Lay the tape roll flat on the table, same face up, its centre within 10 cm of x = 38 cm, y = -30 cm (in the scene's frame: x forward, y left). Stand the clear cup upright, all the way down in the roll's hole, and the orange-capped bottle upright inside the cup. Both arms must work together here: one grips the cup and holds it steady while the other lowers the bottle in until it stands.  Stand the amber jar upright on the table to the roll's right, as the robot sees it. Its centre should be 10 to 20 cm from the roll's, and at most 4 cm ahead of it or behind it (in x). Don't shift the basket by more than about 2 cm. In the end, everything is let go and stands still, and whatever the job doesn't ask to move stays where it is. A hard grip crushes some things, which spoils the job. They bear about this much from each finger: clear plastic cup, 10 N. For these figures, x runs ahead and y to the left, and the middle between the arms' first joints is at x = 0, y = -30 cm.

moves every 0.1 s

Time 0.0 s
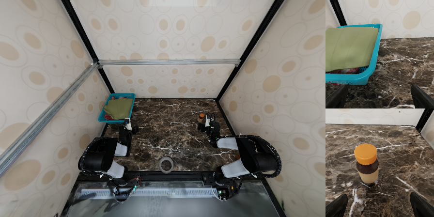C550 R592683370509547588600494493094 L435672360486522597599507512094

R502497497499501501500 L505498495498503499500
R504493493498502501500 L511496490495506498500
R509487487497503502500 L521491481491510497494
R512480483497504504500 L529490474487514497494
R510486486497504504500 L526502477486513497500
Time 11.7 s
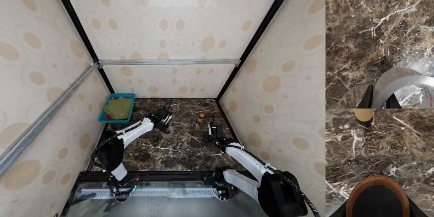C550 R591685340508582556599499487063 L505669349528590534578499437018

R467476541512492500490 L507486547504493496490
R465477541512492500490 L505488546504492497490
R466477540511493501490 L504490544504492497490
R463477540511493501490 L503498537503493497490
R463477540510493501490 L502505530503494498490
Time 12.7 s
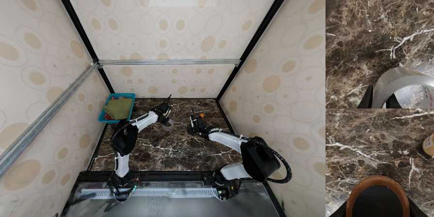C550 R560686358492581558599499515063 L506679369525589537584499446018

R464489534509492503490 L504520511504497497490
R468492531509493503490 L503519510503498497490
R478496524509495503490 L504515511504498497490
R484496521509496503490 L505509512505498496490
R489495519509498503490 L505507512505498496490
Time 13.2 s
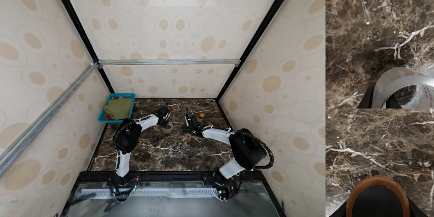C550 R552691362488581558598500520063 L505689369524590537584499446018

R491497516508498502490 L505505511504498496490
R493498513507498502490 L504504510504498497490
R494496511507498501490 L503500510504498497490
R495496510507498501490 L503500509503498497490
R495498509506498501490 L503501509503498497490
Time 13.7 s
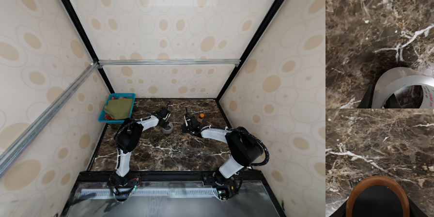C550 R551692364487579560598501520063 L506692369525589538584499446018

R496501508505498501490 L503503509503498498490
R497503507504498500490 L502504508503498498490
R498503505503498500490 L502502507502498498490
R499503503 L501502506502498498490
R499502501 L501502505
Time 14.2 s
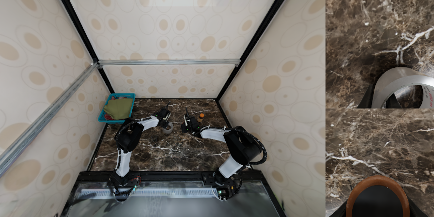C550 R550693366485577563598502521063 L506693370526588540584499446018

R500502501 L500502505
R500502501501499499530 L500502504501498499523
R500502500501499499530 L500502504501498499523
R500502500500499499525 L500502503500498499519
L499501502
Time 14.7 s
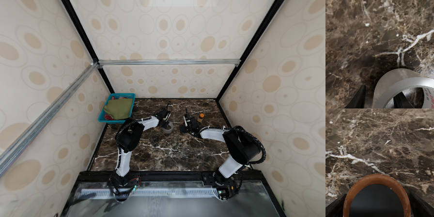C550 R551694366486577563598501522092 L507694371526588540585499447040

R499498502 L500499502
R499498502 L500497502
R499498502 L501498501
R499498502 L501498501
R499498502 L501498501
R499498501 L501498501
R499498501 L501498501
R499498502 L501498501
R500498502 L501498501
R500498501 L501498501
R499498501 L501498501
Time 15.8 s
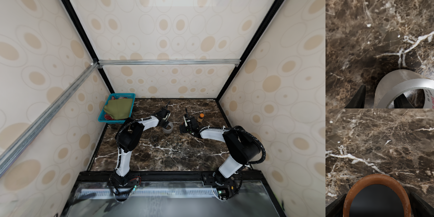C550 R550694366485577563597500522092 L506693371526587541585499448040

R499498501
R500498501
L499501498
L499501498
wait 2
R500493499 L500490499
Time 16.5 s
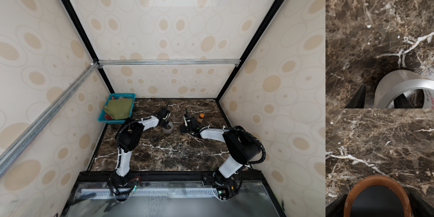C550 R550693366485576563597500522092 L506693371526588541585499448040

R501487497501501501500 L500479499501500500500
R502475493502501501500 L499459498503501498500
R502463490 L498440497506502497500
R504455487503500501500 L490432485510508493507
R507454485503501500500 L482432475514513490507
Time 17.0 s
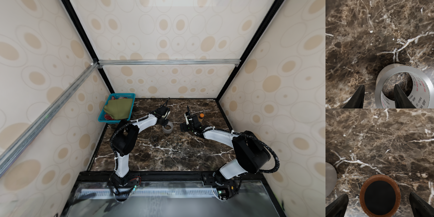C550 R550682365483573566597502523092 L504680369529586543584499446045

R517463487503502499494 L476449466514516490510
R524472490502503499494 L477465465513518491507
R526481494502503498500 L487474473512518491500
R533490498502503498492 L490474473513519490507
R536496500503502499492 L490471472514520488506
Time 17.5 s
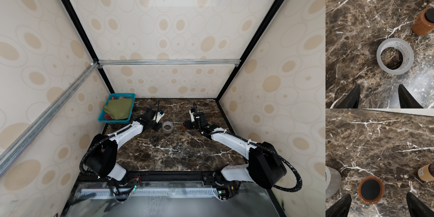C550 R557670365484568572598502520081 L493670355544578545574497433058

R534502499502502499500 L491472473513518488500
R534502501504501500493 L491473471514519487505
R533498504506500500493 L491478467514521487505
R527495504506499501500 L493484469512519488500
R529493506507500501492 L494488466512520487530
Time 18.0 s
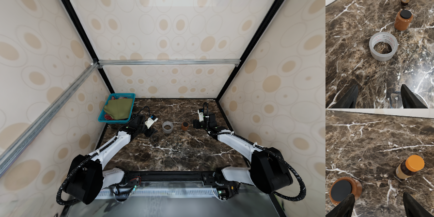C550 R572670367489566575599500514071 L485664344560567545563496422070

R528493507508499501492 L495491463512522486530
R525495504507499501495 L496494465511520488517
R523496504507499501493 L498495467511519488500
R517495503506499501493 L501496470510519489500
R514495503506498501500 L500500471508517489500
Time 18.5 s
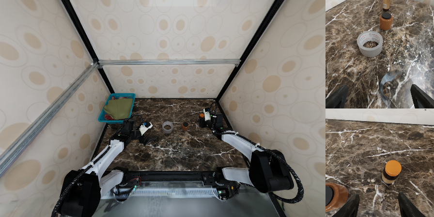C550 R582669370489561579599501513059 L480665333574556539549495413094

R512495502505499501500 L501499474508515490500
R511497501504499500500 L502499476507514491500
R506499499503499500500 L504497481506511493500
R506500498503499500500 L504497483505510494500
R506501498 L504499482504509494500
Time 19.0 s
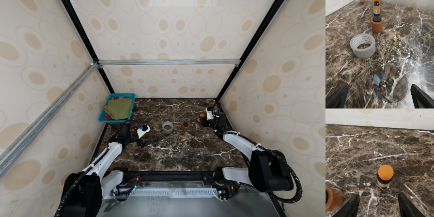C550 R585667371489558581599501513059 L479666329580549535541497409094

R507501498 L502500482503508494500
R507500498 L501501481502508494500
R507501498502499501500 L501501481502508494500
R506501499 L502501482502508494500
R504501498 L504501483502507495500
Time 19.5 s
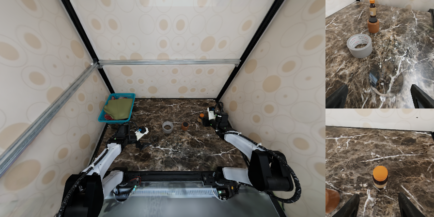C550 R588667372489556582599501512059 L478667326583546532537498407094

R501502497 L505499486501506496500
R501503497 L505499488501505496500
R501503497 L504498489501504496500
R502503497 L504498490501504496500
R501503497 L503498492500503497500
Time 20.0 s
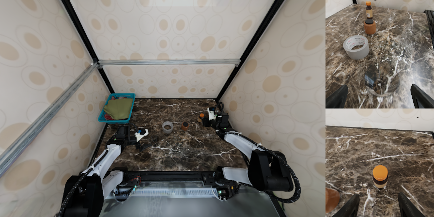C550 R588667372488556582599501513059 L478667324584544530534498406094

R500501498 L502499495500502498500
L501500497
R500497500
R500498500
hold
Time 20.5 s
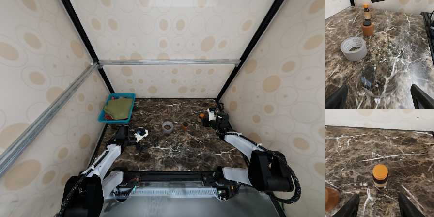C550 R588667371488556582599501514059 L479667323586543528532498405094

hold
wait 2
R500501502 L503503504502503493500
R500503504 L506506506504506486500
R500505507 L508507508505507483500
R500508511 L510502510508507482500
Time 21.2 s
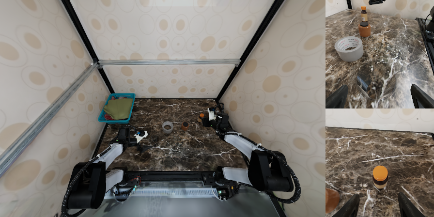C550 R588667372488555583599501514059 L480672323591534524529492404094

R500512514 L510494512511506484500
R500512517 L509493512511505486500
R500508520 L509494510509504489500
R499503522 L509496509508503491500
R499500522503501500495 L509498508507502493500
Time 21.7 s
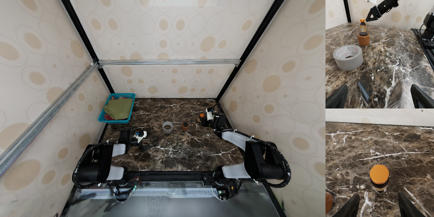C550 R588674376488558581599502513058 L482674325596519523524493403094

R499499522503501500495 L509500507507502495500
R500501521503501500500 L509500506507501496500
R499502520 L508500506506501497500
R499500516 L507499505505500497500
R499499515 L506499505505500498500
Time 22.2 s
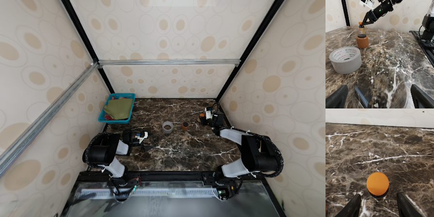C550 R588676380488557581599502514054 L485677326597514521522494403094

R499498515 L506501504504499499500
R499500516 L506502503504499499500
R498502515 L505504503503499500500
R498502515 L505504504503498500500
R498501512 L503502506503498501500
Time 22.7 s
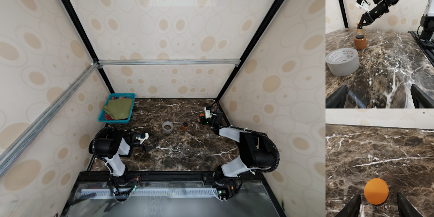C550 R588677382488556582599501513054 L486678325597512520521496402094

R498499510 L503501506502497501500
R498498509 L501500506501497501500
R498498508 L501501506501497501500
R498499508 L501501506501497501500
R498499506 L501501506501497501500
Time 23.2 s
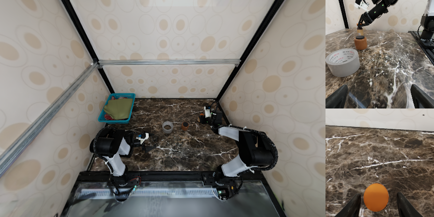C550 R588676384488555583599501513054 L487678326597512521521498402094

R499500503 L501502505
L500502503
L500501502
hold
hold
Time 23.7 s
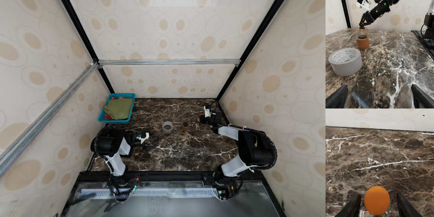C550 R588676385488555583599501513054 L487678327597513523523498403094

hold
hold
R499501500500500500495 L500500500500500500495
R499501500500500500495 L500500500500501500495
R500500500500500500495 L500500500500501500495
R500500500500500500495 L500500500500500500495
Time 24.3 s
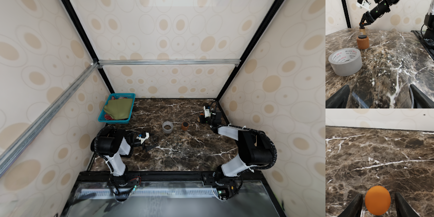C550 R588677385488555582599501513048 L487678327597513523523498403087

R500500500500500500495 L500500500500500500495
R501499500500500500495 L500500500500501500495
R501499500500500500495 L500500500500500500495
R501500500500500499495 L500500500500500500495
R501500500500500499495 L500499500500500500495
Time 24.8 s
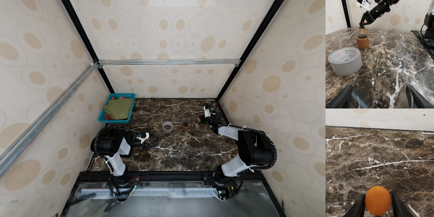C550 R588677385488555582599501513040 L487679327597513523523497403079

R500500500500500500495 L500499500500500500495
R500500500500500500495 L500499500500500500495
R500500500500500500495
R500500500500500500495
R500500500500500500495
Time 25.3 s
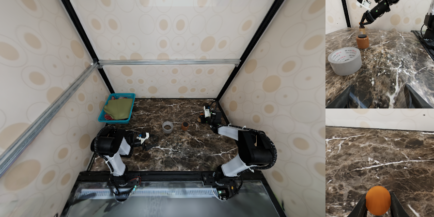C550 R588677385488555583599501513032 L487679327597513523523497403074

R500500500500500500495
R500500500500500500495
R495492498500497500509 L501497501501500500495
R490483496500495500500 L501494503501501500495
R483471493500491499500 L502491504501501500495
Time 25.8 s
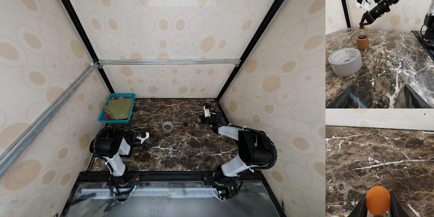C550 R587676385488557581599501514032 L487677327597513523523497403073

R476459491501487500500 L502490506500501500509
R475455492503485500500 L502492504
R471454491503482500500 L503492505
R467459487501480500500 L503490507
R469468486500481500500 L503490507
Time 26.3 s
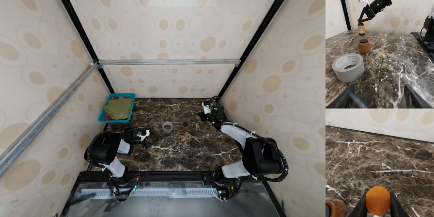C550 R579663383475556579596501530032 L488673329597512522522499402074

R466472484501478501500 L503488511
R465476482501476501500 L505487513498501500500
R461479481501473501500 L506484518
R458479481502471501500 L507484520
R458479481503470501500 L507487521497501500500
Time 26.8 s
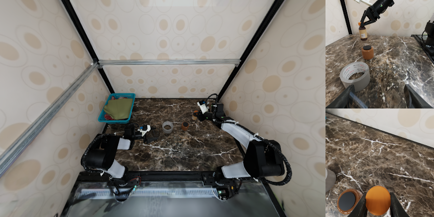C550 R567658378455558568585502553032 L490666336597511520520501402074

R458481480503470501500 L507489522496501500500
R458484479503469502500 L507491524496501500500
R458487479501469502500 L508494525495501501500
R459491478500469502500 L508499525494501501500
R459493477499469502500 L509501525495501501500
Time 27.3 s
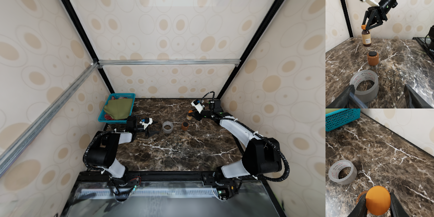C550 R555653374437556554566501576032 L492660344598511518518501402074

R459493475499469502500 L509502525496501501500
R459493474499469502500 L509502526496502501500
R461492474499470503500 L508501525497501500500
R465493474498472503500 L507502522
R473495476497477503500 L505504514497501500500
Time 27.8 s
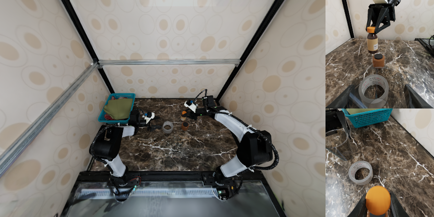C550 R540651370423556530536499593032 L496659354598512516516500401074

R477495476497480503500 L504503512
R480496477496482503500 L503502511
R481495478496483503500 L503503509
R483496480496485504500 L503504507
R485496480496487504500 L503505506498501500500
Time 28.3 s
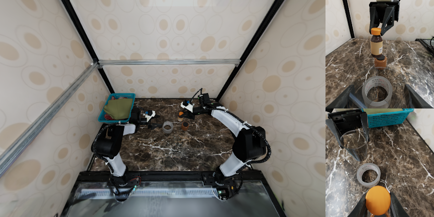C550 R534650367420557518520498598032 L496658357598512515516499401074

R487496481495488504500 L503504507
R486495482495488504500 L503503508
R486495482495488504500 L503503508
R488496482495490504500 L503503506
R492497483495492504500 L502504504
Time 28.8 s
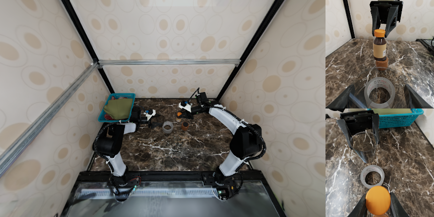C550 R531649365419557511512498599032 L497658359598512515515499401074

R494496484495494504500 L502505503
R495496486495495505500 L502505503
R495496487495495505500 L502505503
R495495487495495505500 L502504503
R496496489496496504500 L501503502
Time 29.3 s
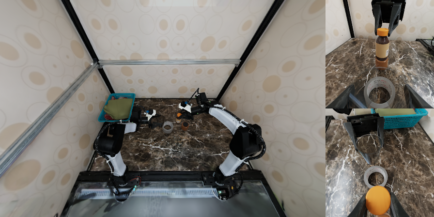C550 R530649363418556507509501600032 L497659360598512515515498401074

R497497492497497503500
R498498495498498502500
R498499497
hold
hold
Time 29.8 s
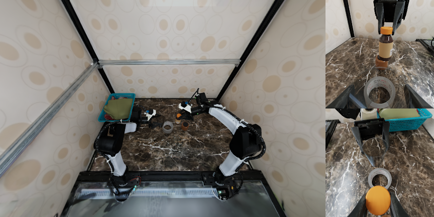C550 R530648361416554504506503600032 L497659360598512515515497401074

hold
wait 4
L510501501
L521502503
L533504504
L539504508
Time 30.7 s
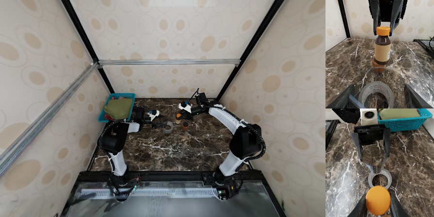C550 R530648361416554504506503600032 L505661359599512510511496401074

L527502510501497501500
L518509511502495501500
L512518511502495500500
L506528510501495500500
L503530508501496500500
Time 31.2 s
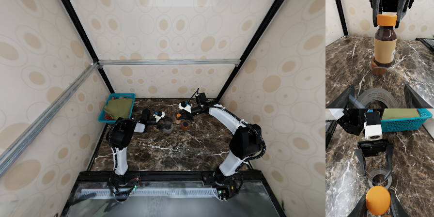C550 R530648361416554504506503600032 L513668361599513510511495401074

L501520505503496500500
L499514504504497500500
L499513503503497500500
L499515501502497500500
L499515501501497500500
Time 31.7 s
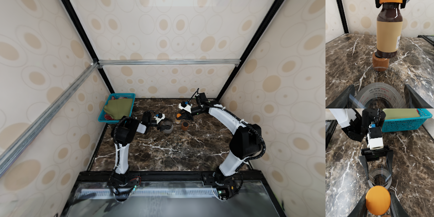C550 R530648361416554504506503600032 L513675362599512511512497401074

L498511501501497500500
L498511500
L498511500
L498513500
L498513499
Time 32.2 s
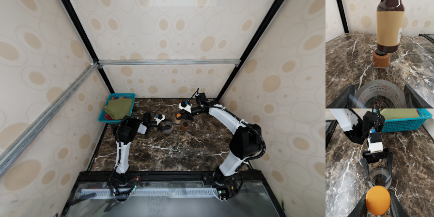C550 R530648361416554504506503600032 L513678362599512512512497401074

L498510499
L497507499
L497505499
L498505499
L497506499499497502500
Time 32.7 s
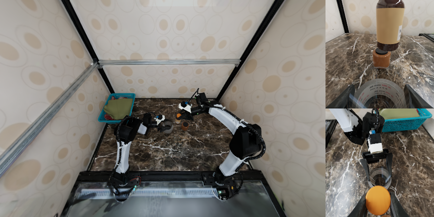C550 R530648361416554504506503600032 L513678362599511512512498401074

L497506499499497502500
L498505499
L498504500
L498504500
L498504500
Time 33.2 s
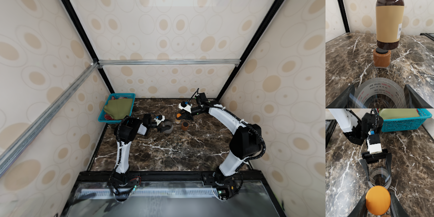C550 R530648361416554504506503600032 L513679362598512513514499401074

L499504500
L499504499
L499504499
L499503499
L500503499
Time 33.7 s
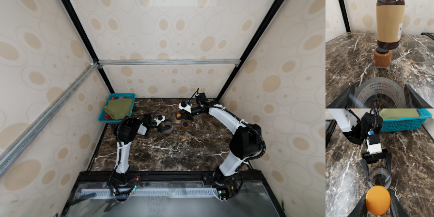C550 R530648361416554504506503600032 L513679362598512514514499401074

L500503499
L500503499
L500503499
R490500502 L500503499
R480500504 L500503499
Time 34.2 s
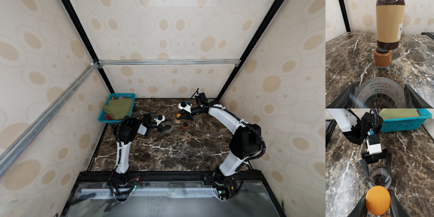C550 R529649361416555504506503600032 L513679362598513514515499401074

R466499507 L500503499
R458496510 L500503499
R469492511 L500503499
R475493511502503501500 L500502499
R479495511502504501500 L500502499
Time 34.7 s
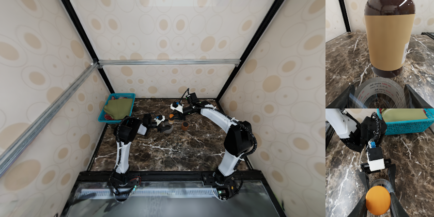C550 R516650361417555501504504600032 L513679362598513514515499401074

R483505510502503501500
R486513508502502501500
R493521506
R498529505
R498534503
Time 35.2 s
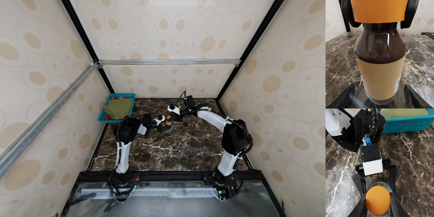C550 R512658362417555502505504600032 L513679362598513514515499401074

R497533503
R497521504
R496517504503501501500
R496514504503501502500
R497517502
